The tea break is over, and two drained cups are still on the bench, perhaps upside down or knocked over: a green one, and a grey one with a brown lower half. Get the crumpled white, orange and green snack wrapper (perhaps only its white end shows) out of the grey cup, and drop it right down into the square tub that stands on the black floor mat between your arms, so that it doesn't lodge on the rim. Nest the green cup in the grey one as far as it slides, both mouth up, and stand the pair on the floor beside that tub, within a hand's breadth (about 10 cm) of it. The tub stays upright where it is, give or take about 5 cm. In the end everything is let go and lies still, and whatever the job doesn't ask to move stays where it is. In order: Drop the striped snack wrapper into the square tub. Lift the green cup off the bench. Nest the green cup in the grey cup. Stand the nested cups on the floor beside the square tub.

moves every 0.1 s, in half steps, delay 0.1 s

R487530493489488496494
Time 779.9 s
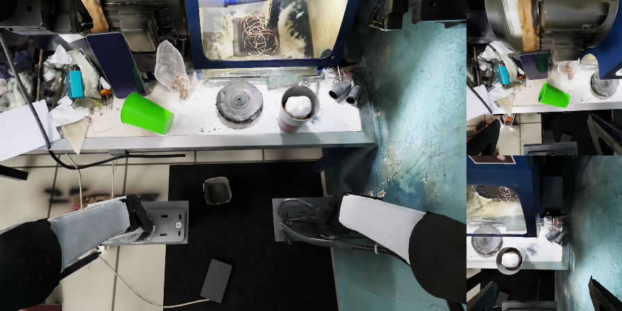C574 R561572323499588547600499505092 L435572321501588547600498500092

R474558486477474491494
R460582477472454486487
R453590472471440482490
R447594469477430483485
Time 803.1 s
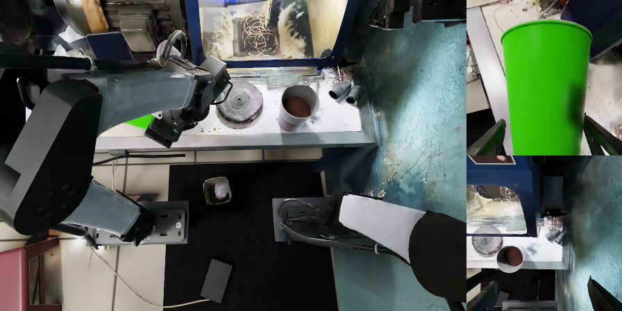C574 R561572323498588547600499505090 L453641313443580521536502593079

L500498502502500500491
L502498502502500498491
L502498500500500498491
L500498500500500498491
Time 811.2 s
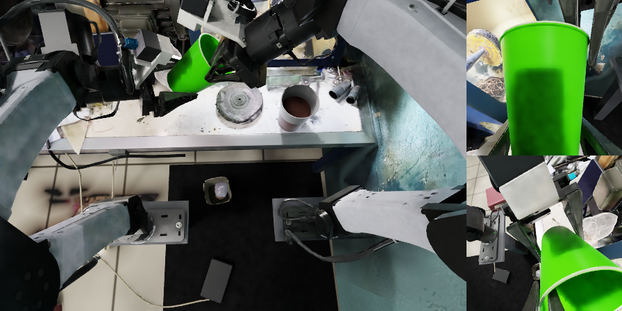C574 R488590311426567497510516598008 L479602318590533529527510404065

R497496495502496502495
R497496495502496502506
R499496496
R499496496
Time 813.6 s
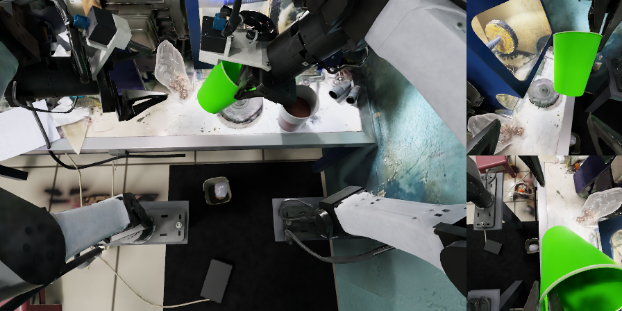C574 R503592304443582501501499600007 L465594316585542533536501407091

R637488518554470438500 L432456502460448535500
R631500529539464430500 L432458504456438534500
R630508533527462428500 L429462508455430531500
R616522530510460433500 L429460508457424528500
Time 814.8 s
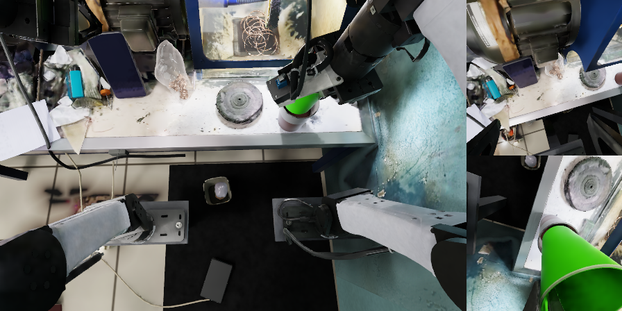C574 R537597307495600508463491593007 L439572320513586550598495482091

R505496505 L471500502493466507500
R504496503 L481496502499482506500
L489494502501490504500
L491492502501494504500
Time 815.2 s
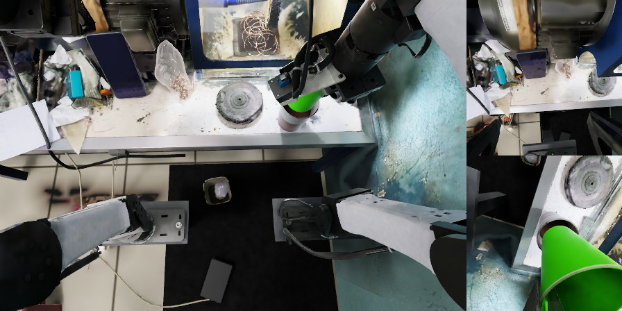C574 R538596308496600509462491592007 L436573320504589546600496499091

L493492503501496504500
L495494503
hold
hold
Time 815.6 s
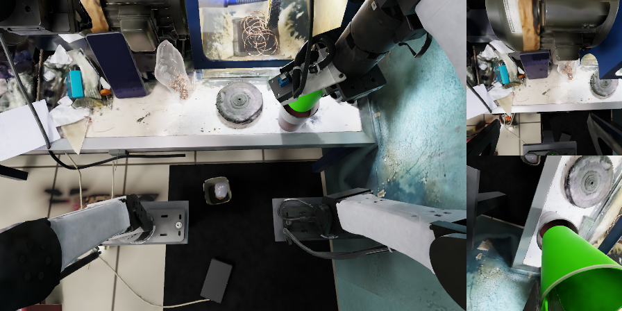C574 R538596308496600509462491592007 L435572321502588547600498501091

hold
hold
hold
R503530496496500499500
R508560491493500496500
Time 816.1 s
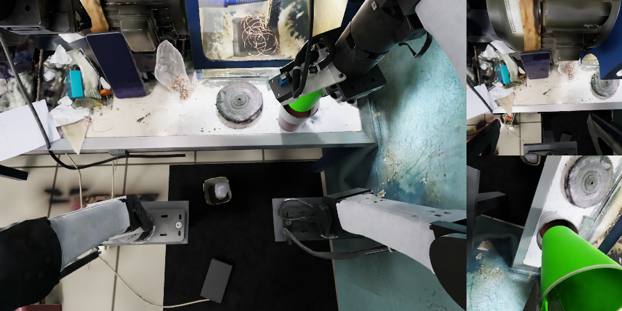C574 R538597308496600509462491592007 L435572321501588547600498501091

R509564486491500496500
R510566484493498496500
R506562489
R505562487
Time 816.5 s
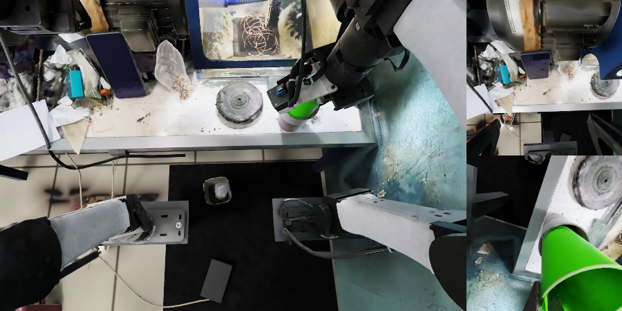C574 R539606308498600505463495593007 L435572321501588547600498501091

R505542487
R504536489
R504534491
R504534489
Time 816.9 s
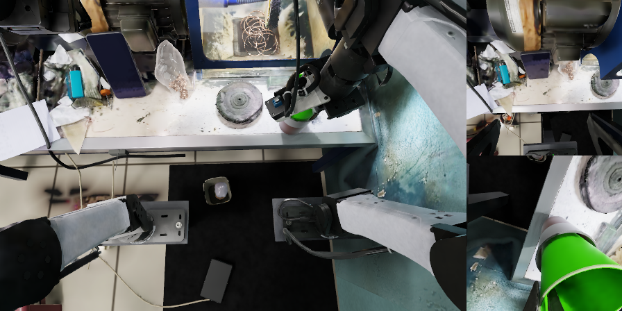C574 R539613307498600504462495592007 L435572321501588547600498501091

R502530488
R502526490
R502520490
R501516496504500501500
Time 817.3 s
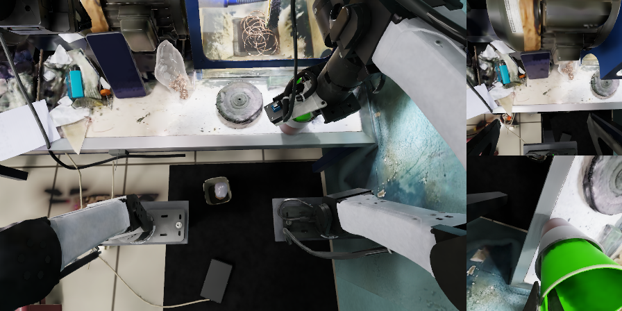C574 R539616307498600505462495592007 L435572321501588547600498501091

R500516502506500501500
R499516504506500501500
R500516500
R501514496
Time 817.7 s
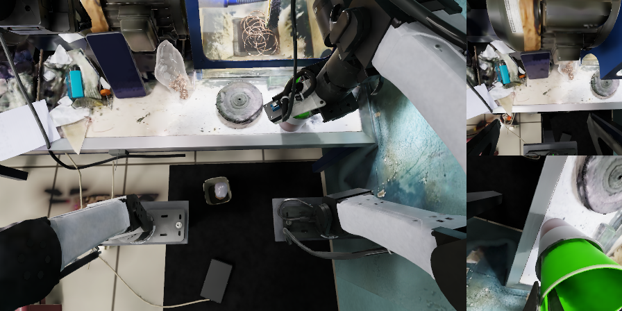C574 R539616309497600508462491592007 L435572321501588547600498501091

R502514492
R502514492500498500527
R502514490500498500527
R502514490498498500515
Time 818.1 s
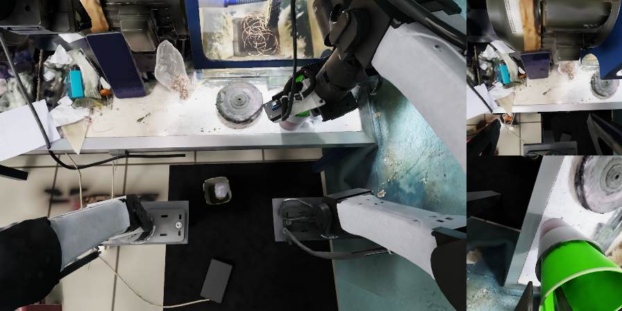C574 R539617309497600509462491592026 L435572321501588547600498501091

R502508492
hold
hold
hold
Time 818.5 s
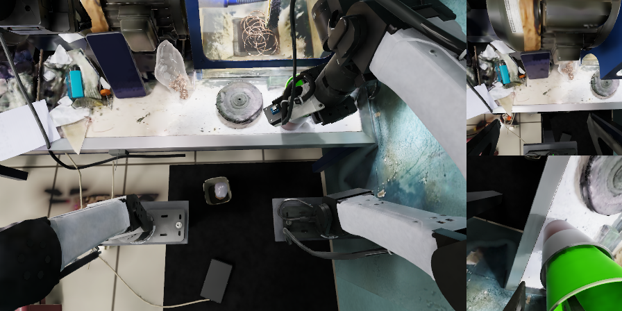C574 R539618308497600508462491592033 L435572321501588547600498501091

hold
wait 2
R498492512489500496500
R495486525477500491500
R496500522474500488500
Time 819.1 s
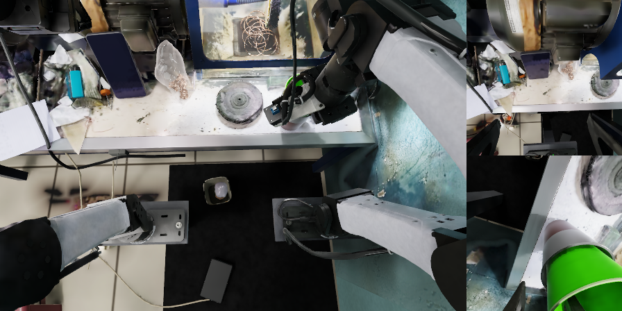C574 R539618309498600505461495592033 L435572321501588547600498501091

R498518510480500490500
R502524492481500492500
R502522490483500492500
R501524486483500492500
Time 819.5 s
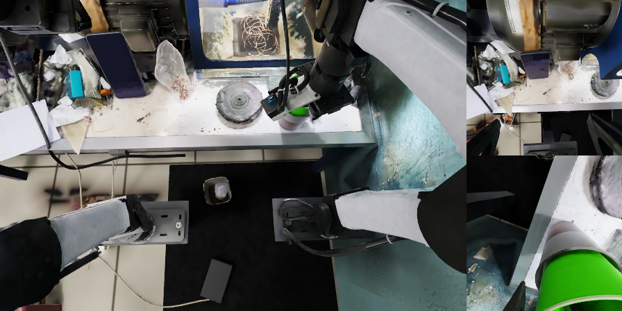C574 R539620310501600494461506592033 L435572321501588547600498501091

R501522486485500493500
R501518486489500496500
R499518494493500496500
R496518499
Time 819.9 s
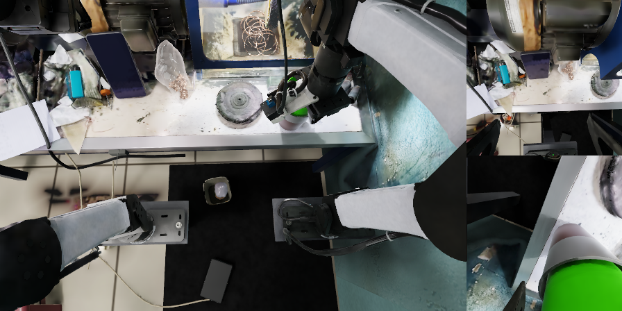C574 R539623309503599489461511592033 L435572321501588547600498501091

R495520505498500498500
R494520507
R496514501
R496512499
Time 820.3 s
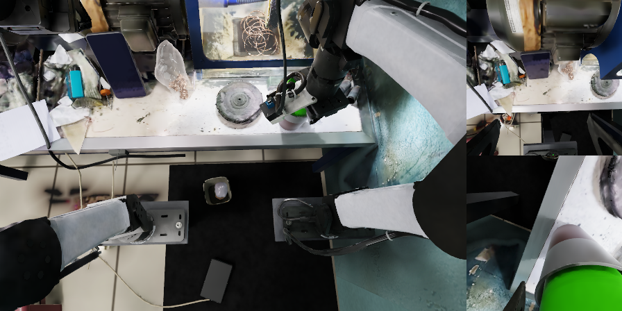C574 R539624310503599490461510592033 L435572321501588547600498501091

R496510497495500497495
R496510497495500497495
R496510497495500497491
R496510497496500497491
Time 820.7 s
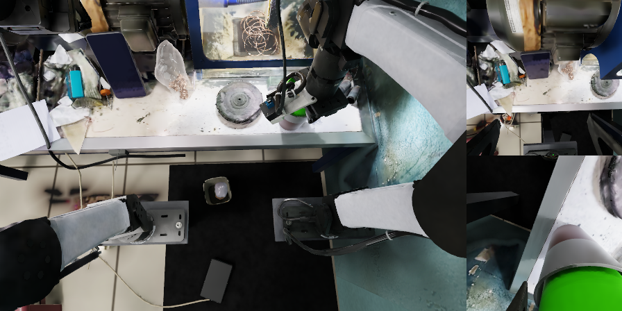C574 R539624310503599490461510592028 L435572321501588547600498501091

R496506497496500497491
R498504498498500498491
R500502500498502500491
R500500502500500500493
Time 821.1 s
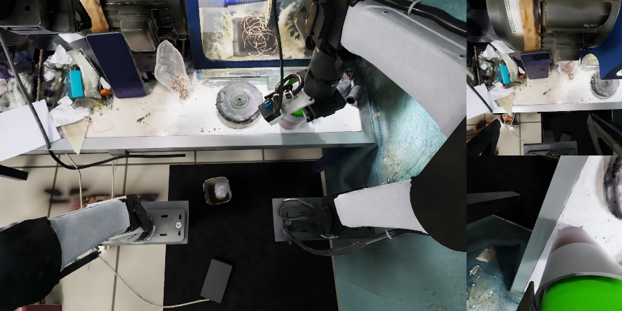C574 R539625309504599488461512591016 L435572321501588547600498501091

R500500502500500500493
R500500502500500500495
R500500500500500500506
hold
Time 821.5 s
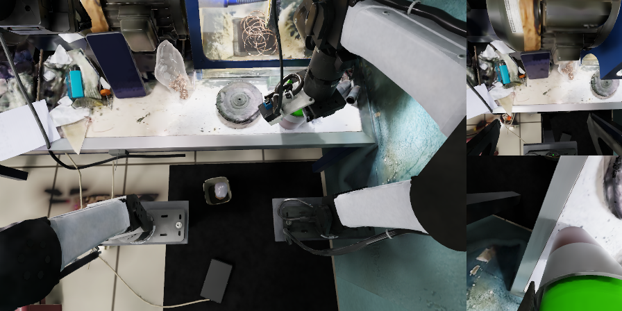C574 R539625309504599488462512592015 L435572321501588547600498501091

hold
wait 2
R497472504504500501500
R495446505508500502500
R497438493506500501500
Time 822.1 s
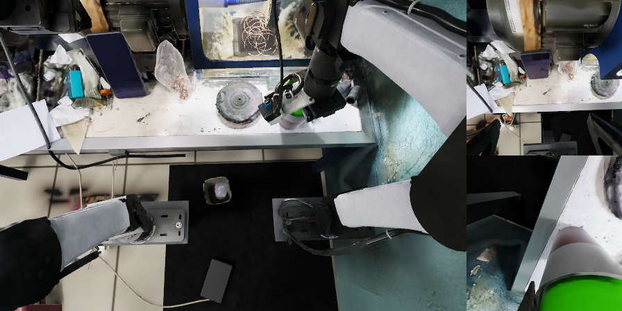C574 R539625309504599487462513591015 L435572321501588547600498501091

R500438482506500501500
R499454484506500501500
R498464500509500504500
R496474507511500504500
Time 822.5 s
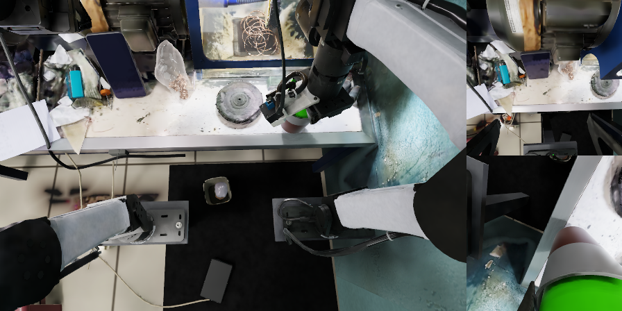C574 R539619305505599485462516591015 L435572321501588547600498501091

R497476505509500504500
R499476506510500502500
R499476506510500502500
R499480506510500502500
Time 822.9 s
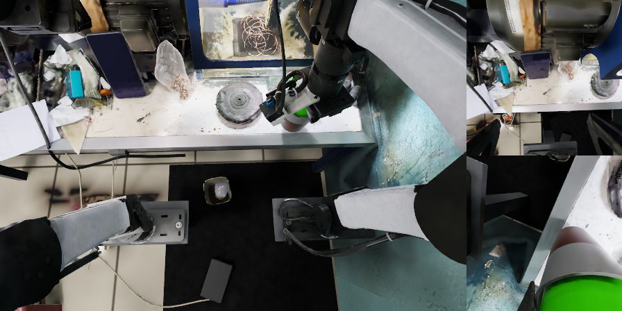C574 R539618306505599486462515591015 L435572321501588547600498501091

R499488504
R500496500
hold
hold
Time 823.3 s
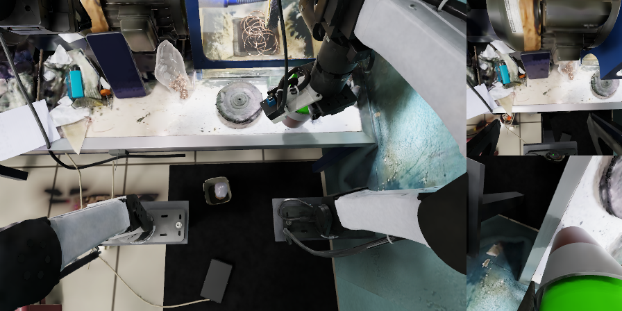C574 R539616306504599489462511592015 L435572321501588547600498501091

hold
R481494476500488500500
R463488451498474502500
R437482432503454505500
R420482424505444507500
R405484425503434507500
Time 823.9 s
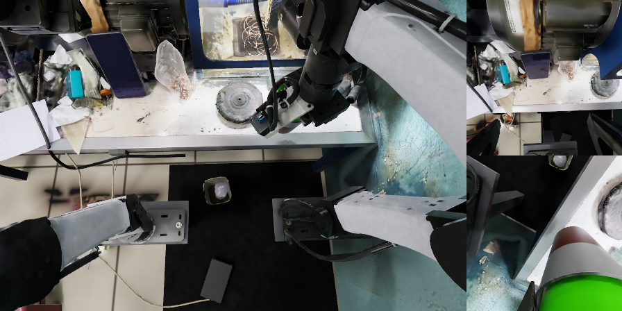C574 R531612300505600494445507583015 L435572321501588547600498501091

R396486431501430504500
R395496437498430498500
R393500443498430491500
R420536441490432478500
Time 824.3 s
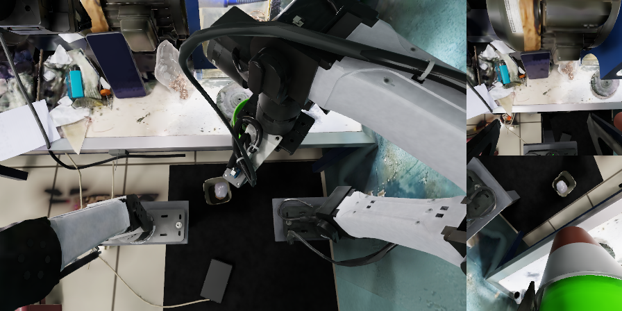C574 R513608288503600500415503553015 L435572321501588547600498501091

R445564440488432471500
R469590453491442476500
R483608466493450482500
R506630479495466485500
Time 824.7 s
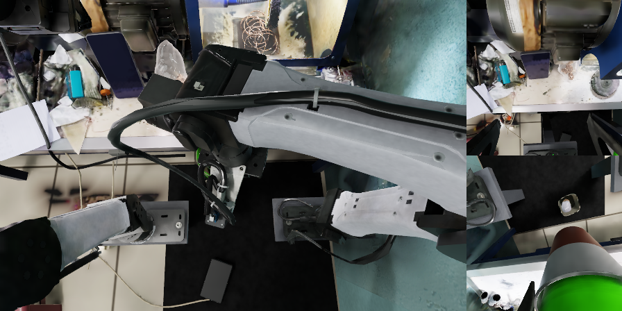C574 R501616278512599499403512521015 L435572321501588547600498501091

R522644484495474485500
R531650488495480485500
R535650489495482487500
R528646492496484489500
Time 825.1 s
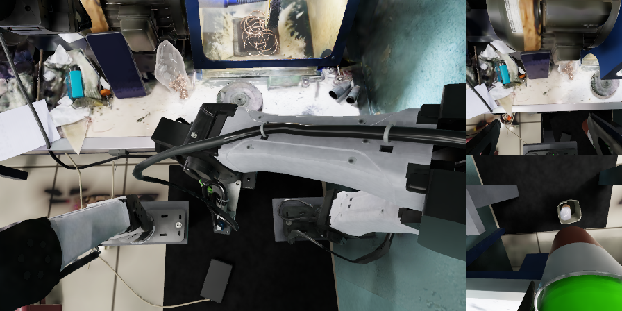C574 R500638277512599501401512510015 L435572321501588547600498501091

R526642493496484489500
R526642491496484489500
R531644490496484489500
R545644481495484487500
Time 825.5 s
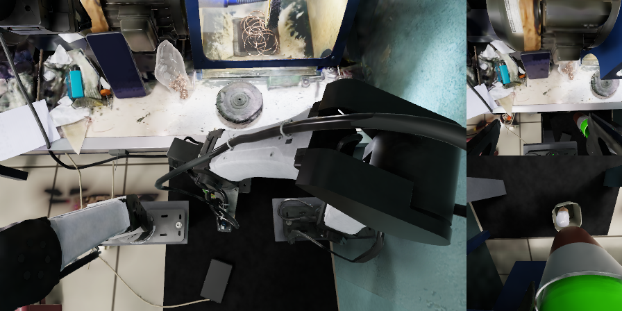C574 R498660278509600503400509505015 L435572321501588547600498501091

R557644473495482485500
R569636461495482483500
R575630454495482483500
R580622449495482483500
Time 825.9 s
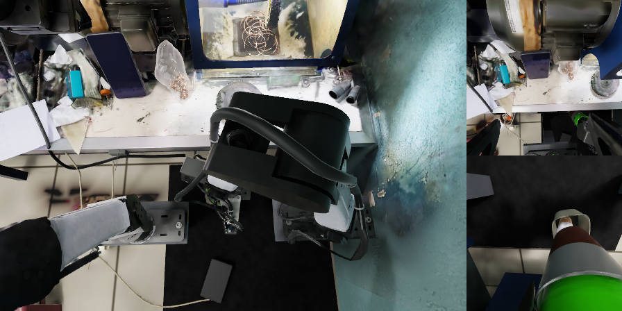C574 R500683276508600504400508498015 L435572321501588547600498501091

R584618448495482483500
R588614449495482483500
R588610451495484485500
R585594456497486485500
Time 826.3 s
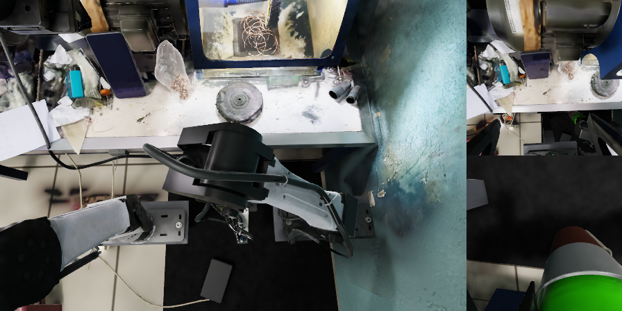C574 R505702269508600505401509489015 L435572321501588547600498501091

R580594459495488485500
R500500500500500500500
R500500500500500500506
R502496498
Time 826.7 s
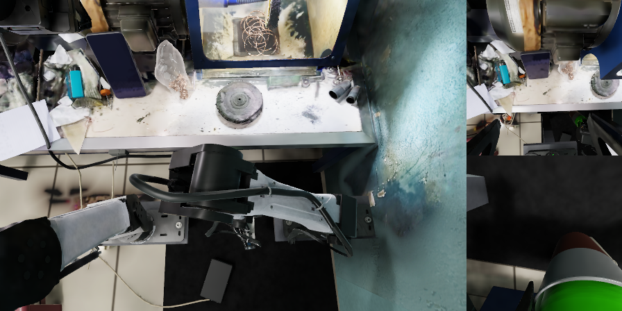C574 R507704267507599510402508484017 L435572321501588547600498501091

R518500493
R520498494
R520498494
R518498493
R518498493
R522490490495504497500
R528482485493508494500
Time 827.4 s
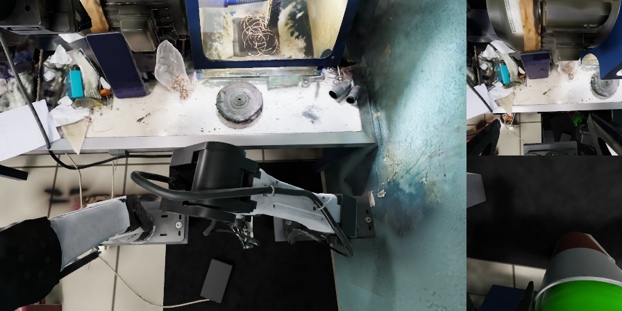C574 R506704268506599511402508484017 L435572321501589547600498501091

R539478478488516491500
R553478472484524487500
R568492467479532483500
R573502464477536481500
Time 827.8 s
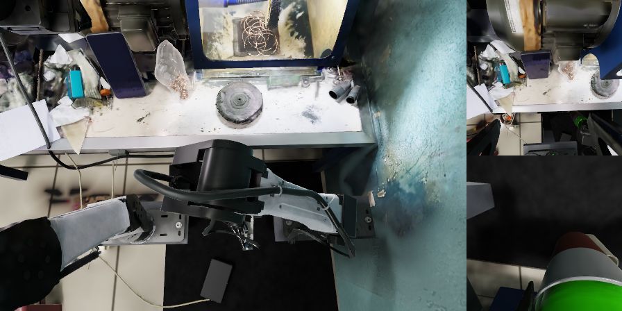C574 R509701266510599507401511490017 L435572321501589547600498501091

R563526470479534483500
R559544473481528484500
R555540479485518485500
R536536483489512492500
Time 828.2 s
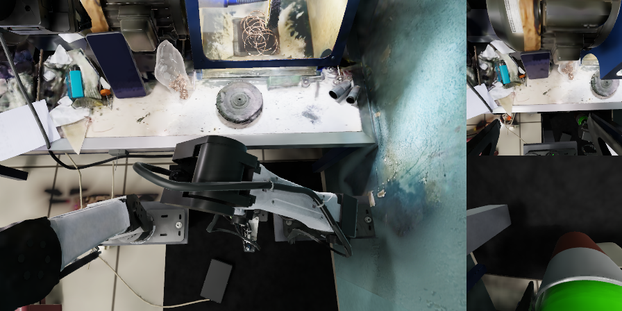C574 R515704263518598498402518503017 L435572321501589547600498501091

R528534485491508494500
R533536487491508492500
R538530485491506492500
R537524487491506492500
